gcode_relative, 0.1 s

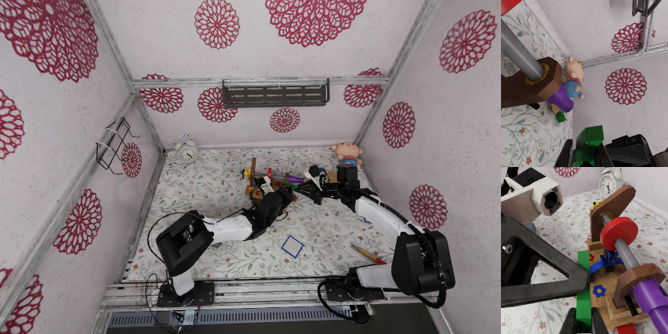R 320 -130 208, 34 87 -36, 92 -39 -9, 10. L 325 -93 211, 79 -59 -17, -5 -33 94, 17. Camera -133 65 891, 64 -1 -77, -3 -100 -1

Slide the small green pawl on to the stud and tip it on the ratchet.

T1 G91 G1 X0.0 Y0.0 Z0.0 A0.0 B0.0 C0.0 S0.0
T2 G91 G1 X0.1 Y0.4 Z0.5 A0.1 B0.1 C0.1 S37.5
